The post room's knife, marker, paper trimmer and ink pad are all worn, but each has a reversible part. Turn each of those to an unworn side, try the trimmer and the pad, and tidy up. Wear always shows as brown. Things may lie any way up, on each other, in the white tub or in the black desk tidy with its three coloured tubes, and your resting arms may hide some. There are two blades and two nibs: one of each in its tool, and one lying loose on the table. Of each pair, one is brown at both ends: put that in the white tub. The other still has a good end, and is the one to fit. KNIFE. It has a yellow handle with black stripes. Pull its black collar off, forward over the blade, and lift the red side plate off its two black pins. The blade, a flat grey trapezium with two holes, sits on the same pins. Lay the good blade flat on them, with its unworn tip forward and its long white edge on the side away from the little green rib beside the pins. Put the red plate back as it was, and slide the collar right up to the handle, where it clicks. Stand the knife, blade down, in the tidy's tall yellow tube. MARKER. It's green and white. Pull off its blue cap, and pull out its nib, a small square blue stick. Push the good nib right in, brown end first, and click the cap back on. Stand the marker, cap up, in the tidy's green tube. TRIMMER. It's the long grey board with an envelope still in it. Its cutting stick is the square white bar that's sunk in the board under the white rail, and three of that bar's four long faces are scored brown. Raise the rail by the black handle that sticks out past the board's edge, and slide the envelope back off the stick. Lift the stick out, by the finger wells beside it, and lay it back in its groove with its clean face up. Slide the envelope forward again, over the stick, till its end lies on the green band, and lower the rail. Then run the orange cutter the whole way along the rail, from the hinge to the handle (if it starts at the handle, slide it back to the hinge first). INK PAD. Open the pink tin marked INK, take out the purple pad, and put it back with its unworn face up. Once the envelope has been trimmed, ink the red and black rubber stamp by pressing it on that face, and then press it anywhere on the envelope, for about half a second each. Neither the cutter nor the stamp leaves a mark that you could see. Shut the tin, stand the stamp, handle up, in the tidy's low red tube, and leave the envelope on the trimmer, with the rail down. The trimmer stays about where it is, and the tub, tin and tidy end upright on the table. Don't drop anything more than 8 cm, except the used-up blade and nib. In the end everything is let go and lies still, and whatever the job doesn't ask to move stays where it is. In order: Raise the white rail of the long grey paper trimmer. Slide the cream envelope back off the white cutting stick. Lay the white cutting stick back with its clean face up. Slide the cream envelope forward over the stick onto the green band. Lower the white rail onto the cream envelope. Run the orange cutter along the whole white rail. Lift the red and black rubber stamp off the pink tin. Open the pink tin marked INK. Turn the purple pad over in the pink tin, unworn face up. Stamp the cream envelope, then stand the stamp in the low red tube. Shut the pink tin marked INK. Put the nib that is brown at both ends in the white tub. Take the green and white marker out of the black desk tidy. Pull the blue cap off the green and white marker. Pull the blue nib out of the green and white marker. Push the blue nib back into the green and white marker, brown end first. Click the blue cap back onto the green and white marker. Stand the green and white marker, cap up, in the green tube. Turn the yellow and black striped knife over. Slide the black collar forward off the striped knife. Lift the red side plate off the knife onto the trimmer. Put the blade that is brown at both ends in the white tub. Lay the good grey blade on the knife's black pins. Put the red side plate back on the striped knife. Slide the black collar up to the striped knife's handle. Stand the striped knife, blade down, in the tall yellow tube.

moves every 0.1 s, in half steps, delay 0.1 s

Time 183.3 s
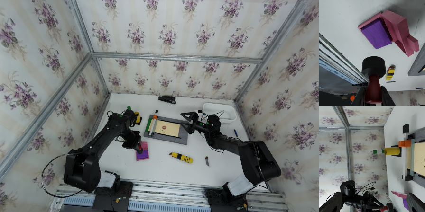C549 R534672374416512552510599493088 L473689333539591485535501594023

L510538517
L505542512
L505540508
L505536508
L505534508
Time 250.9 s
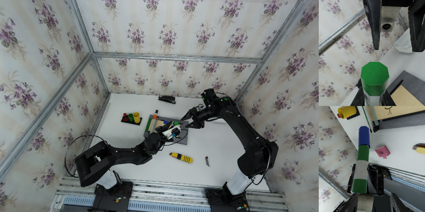C549 R533658356425567499559566453044 L521665362559501581563561453023

R500502496 L520526494501500510500
R500502496 L518528494499500510500
L512528499499500510500
L506526501499500508500
L504526502497500508500
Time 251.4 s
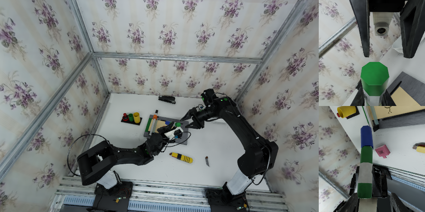C549 R533658356425567499559565453044 L523665360560501580562563453023

L504528502497500508500
L504528502497500508500
L504528502497500508500
L502526502497500508500
L502518502
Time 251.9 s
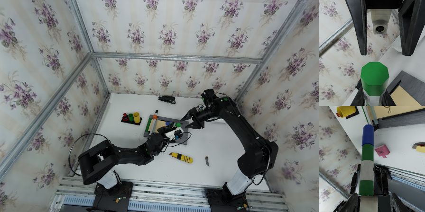C549 R533658356425567498559565452044 L524666360560502580561564453023

L500510500
L500508500
L500508500
L500508500
L500506500
L500504500
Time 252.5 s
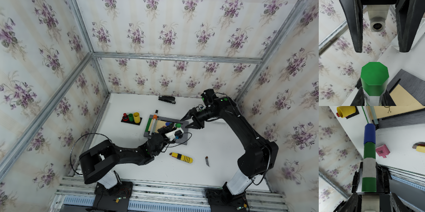C549 R533658356425567498559565452044 L524668360560503580560565453023

hold
hold
hold
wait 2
R488510503500500502500
R476516504498498504500
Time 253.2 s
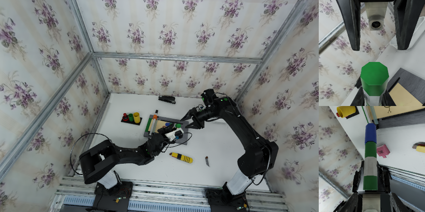C549 R533658355425567498559565452044 L524668360560504580559565453023

R472516505
R471512511
R475512512
R477514514499500506500
R479514514
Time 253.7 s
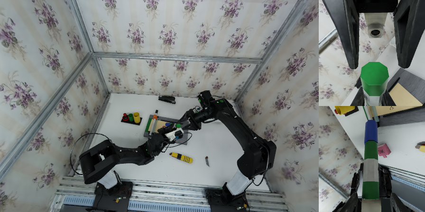C549 R529661355425566497559565453044 L524668360560504580559565453023

R479516512
R479520512
R479520510
R485516511
R489512513
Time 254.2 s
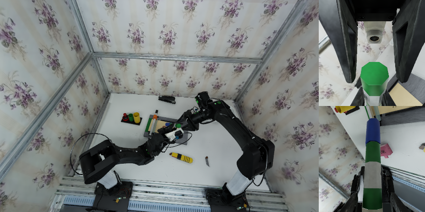C549 R526662355424565497559566454044 L524668360560504580559565453023

R493510513
R493510511
R493510511
R493510511
R495512511498500500494
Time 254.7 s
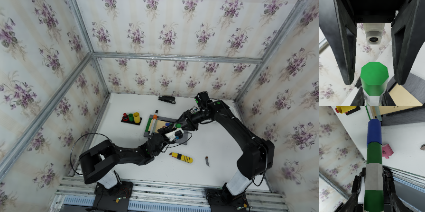C549 R526662355424565497558567453044 L524668360560504580559565453023

R495510509498500500494
R496508504498500500488
R498502502500500500488
R500498500500500500488
R500498500500500500488
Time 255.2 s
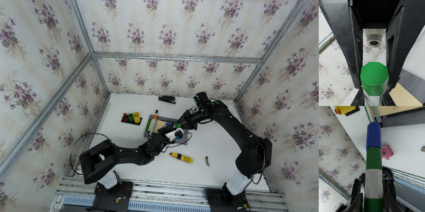C549 R525664356424564497558566453027 L524668360560504580559565453023

R500498500500500500488
R502500500500500500488
R500498500500500500494
R500498500500500500494
R500500500500500500494
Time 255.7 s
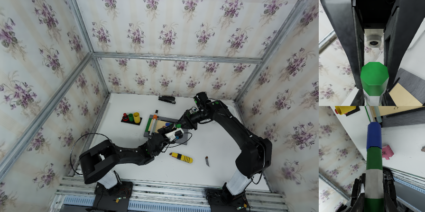C549 R525664356424564497558566453024 L524668360560504580559565453023

R500500500500500500504
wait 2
L500500500500500498521
L500500500500498498521
L500500500500500498514
L498506500
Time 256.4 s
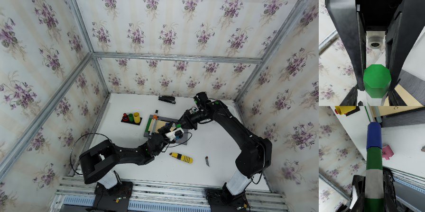C549 R525664356424564497558566453024 L524667361560503580560565453043

L498508500
L498510498
L486508483
L477508470
L470508461
L475506472
L476512480
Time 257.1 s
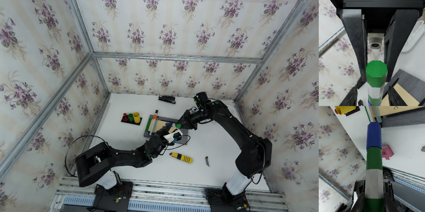C549 R525664356424564497558566453024 L522666356561501579560564453043

L476518482497496506500
L476522480497496506500
L480518480497498506500
L480522484497498508500
L480524484495498509500
